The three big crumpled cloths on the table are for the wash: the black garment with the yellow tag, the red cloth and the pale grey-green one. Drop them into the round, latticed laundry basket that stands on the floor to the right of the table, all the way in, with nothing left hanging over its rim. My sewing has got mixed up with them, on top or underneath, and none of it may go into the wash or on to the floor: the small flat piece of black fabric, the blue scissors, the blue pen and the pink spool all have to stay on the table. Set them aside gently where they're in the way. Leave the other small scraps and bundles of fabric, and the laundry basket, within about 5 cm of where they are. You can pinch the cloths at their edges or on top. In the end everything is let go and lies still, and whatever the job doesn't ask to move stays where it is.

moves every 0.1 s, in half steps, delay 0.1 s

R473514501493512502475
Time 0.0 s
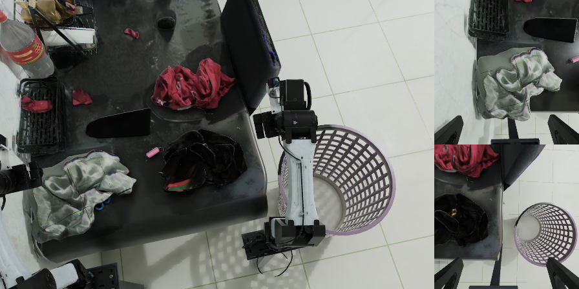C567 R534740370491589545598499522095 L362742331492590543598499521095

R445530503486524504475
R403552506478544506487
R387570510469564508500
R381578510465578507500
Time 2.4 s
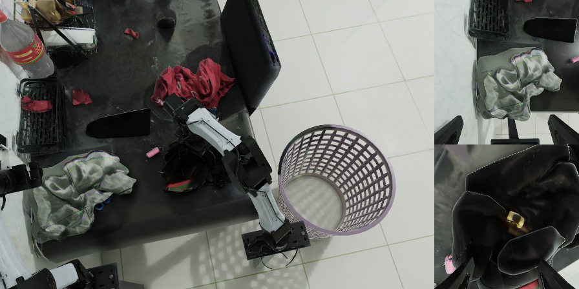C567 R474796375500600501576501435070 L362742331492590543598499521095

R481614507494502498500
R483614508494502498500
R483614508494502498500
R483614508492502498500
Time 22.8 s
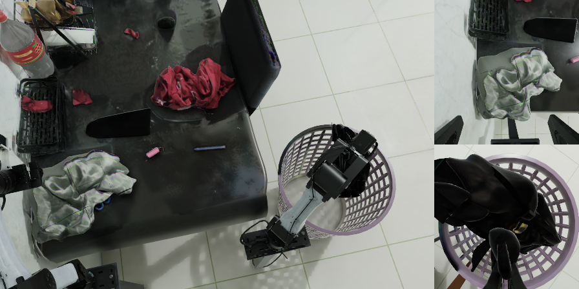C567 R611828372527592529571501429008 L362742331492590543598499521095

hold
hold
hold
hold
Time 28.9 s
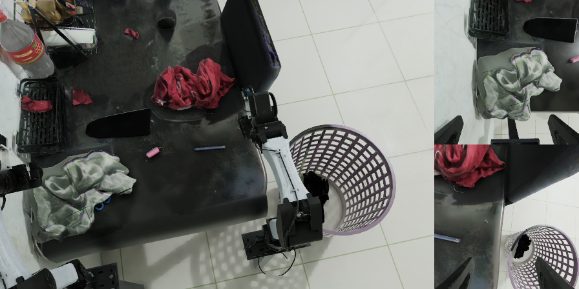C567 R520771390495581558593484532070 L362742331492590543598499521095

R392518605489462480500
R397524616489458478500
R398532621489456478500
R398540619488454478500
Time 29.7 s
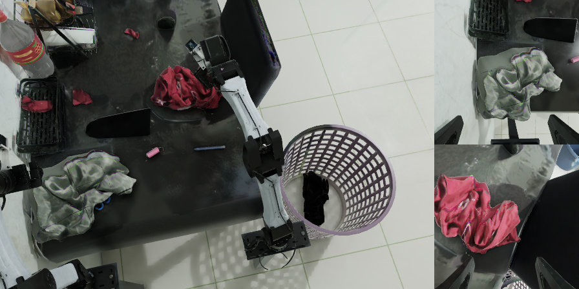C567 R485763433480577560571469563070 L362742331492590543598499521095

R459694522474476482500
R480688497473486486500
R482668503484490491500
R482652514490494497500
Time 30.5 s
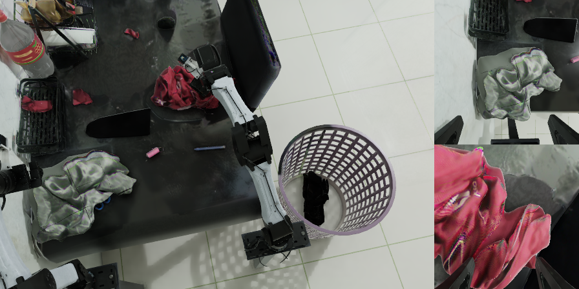C567 R479791439479583553561469573070 L362742331492590543598499521095

R487640503488496497500
R491632495485496494500
R494630490481496493500
R498630485480496490500
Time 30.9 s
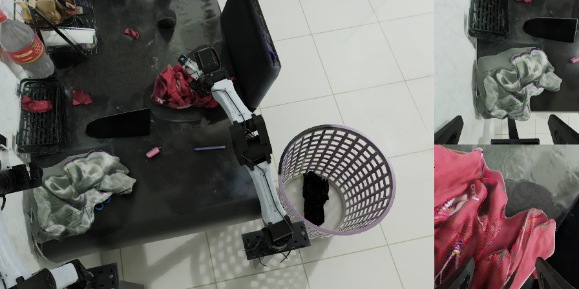C567 R478794442477579556562467572070 L362742331492590543598499521095

R499630481478496490500
R502630480478496490500
R502630480476496489500
R502628478476498489500
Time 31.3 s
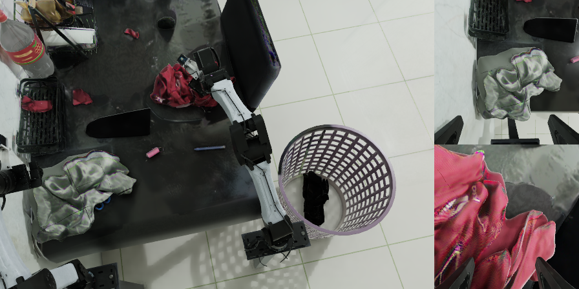C567 R477794442476578557562467571070 L362742331492590543598499521095

R505624474474498489500
R509620474475500487500
R512620472475500487500
R514616473475500487500
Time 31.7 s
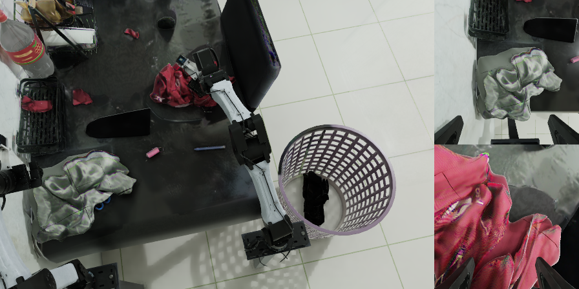C567 R475795443474578557561467572070 L362742331492590543598499521095

R514616473475500487500
R514630458448482500460
R515642446423466514460
R519640447427470509460
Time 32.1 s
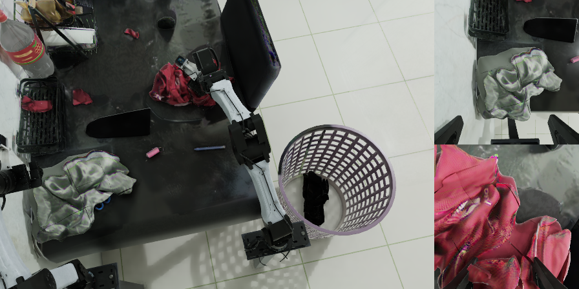C567 R473796443469579553558472576060 L362742331492590543598499521095

R529634433435480501460
R528628421444488491460
R528628423450492486490
R527628427450496486490
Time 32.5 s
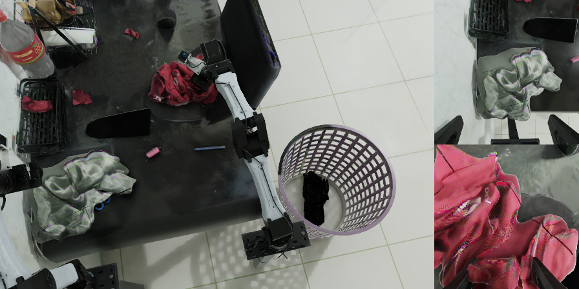C567 R473797446458580544552482583060 L362742331492590543598499521095

R527628427450498486490
R526628428452498487490
R526626428452498487490
R526626428452498487490
R526628428452498487490
R528628429452498487490
R526626428452498487490
R526628428452498487490
R526628428452498487490
R525588434461498491490
R521550441470498496490
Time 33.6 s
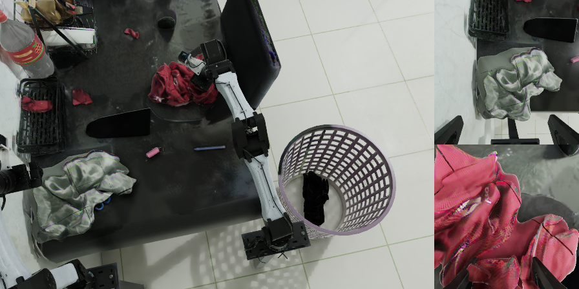C567 R473797445458580543551482584060 L362742331492590543598499521095

R516496450483498501490
R510442463495498505490
R505390481511498511490
R501342498524498517490
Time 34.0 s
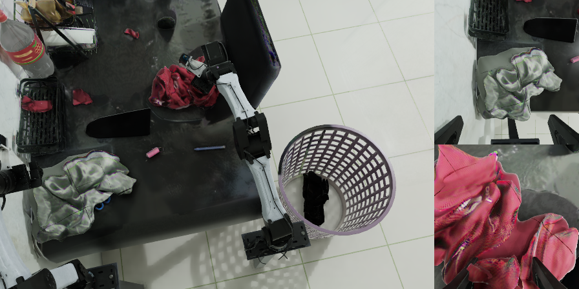C567 R474795442458581541551484585060 L362742331492590543598499521095

R496302505537498523490
R497278512547500526490
R500270506549500526490
R504270501551500527490
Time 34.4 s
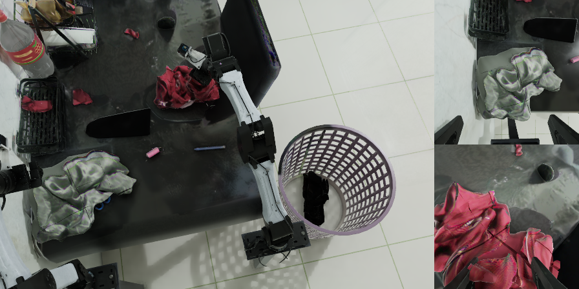C567 R474774441452571551551475582060 L362742331492590543598499521095

R508286494547500526490
R511300491543500525490
R513332489537500523490
R515354492531502521490
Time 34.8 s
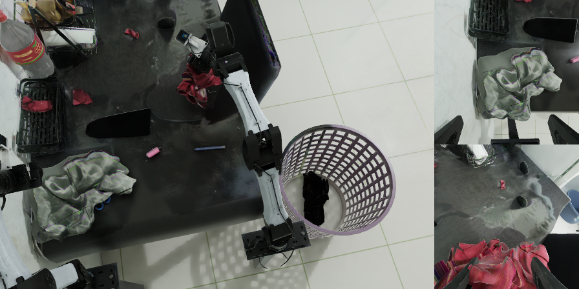C567 R474749440447557563553465577060 L362742331492590543598499521095

R513388497524502517490
R508414500518502516490
R506428502515500513490
R508430502515500513490
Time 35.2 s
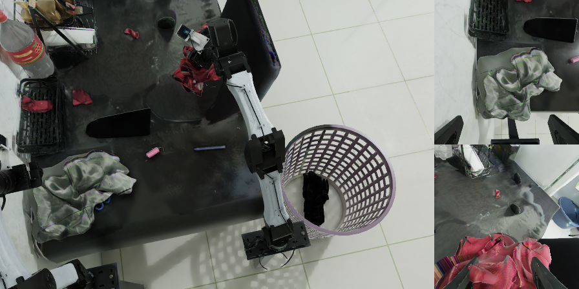C567 R474741439445552566554462575060 L362742331492590543598499521095

R508430502515500513490
R508430502515502513490
R508432502516502511490
R504436501516502509490
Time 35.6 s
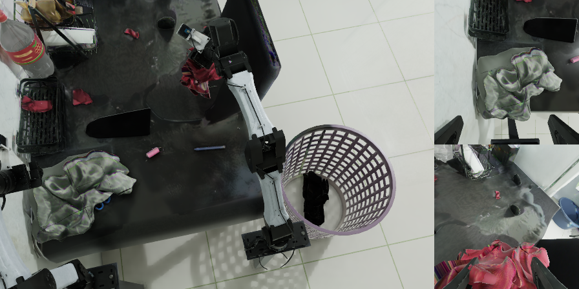C567 R475741439444551566555463575060 L362742331492590543598499521095

R501446498512500508490
R499466498509500505490
R500490500
R499512502
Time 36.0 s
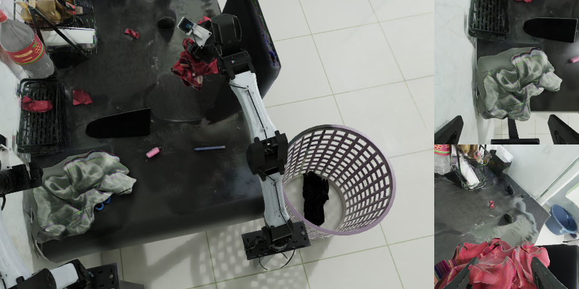C567 R475730439443542570557459571060 L362742331492590543598499521095

R499524502495500496490
R501524502495500496490
R501524502495500496490
R499524502495500496490
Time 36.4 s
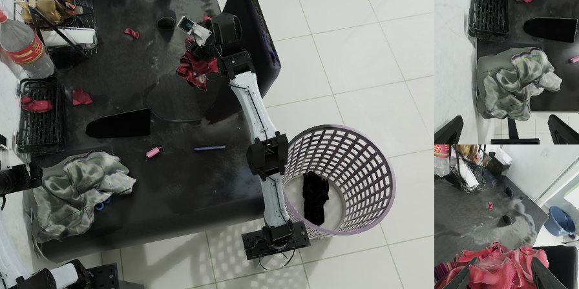C567 R475729439442542570557459571060 L362742331492590543598499521095

R499524502495500496490
R501522502495500496490
R499522502495500496490
R499522502495500496490
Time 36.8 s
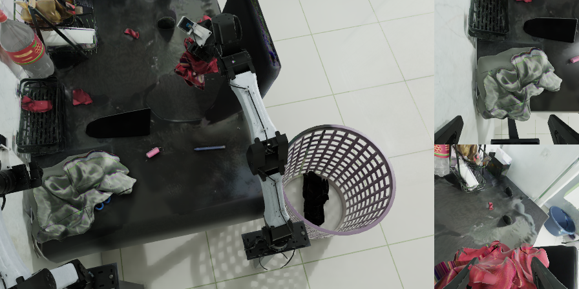C567 R475729439442542570557459571060 L362742331492590543598499521095

R499522502
R501520502
R501520502
R499518502
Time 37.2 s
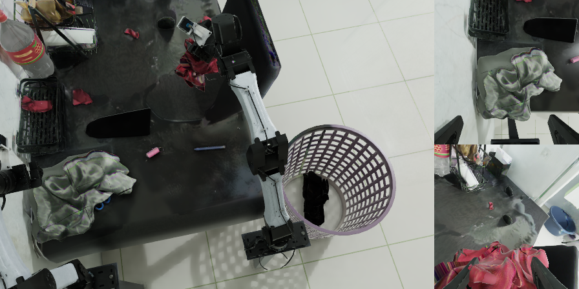C567 R475730439442542570557459571060 L362742331492590543598499521095

R499516504
R499514504
R498512506
R498510506
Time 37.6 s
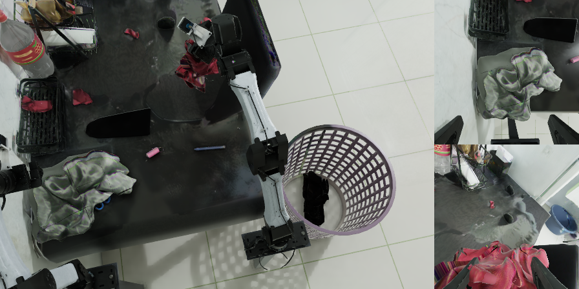C567 R475731439443543570557460572060 L362742331492590543598499521095

R499508504
hold
R502494501
R502492501
